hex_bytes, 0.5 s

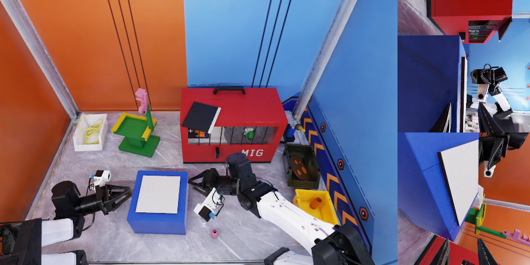R -13 699 372, -87 42 26, -41 -91 12, 35. L -240 733 358, 92 7 38, 7 -100 2, 34. Camera 873, 0 76 65, 100 0 0

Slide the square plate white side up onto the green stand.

89280C8F88248487E6A1C800800800800800800A1D
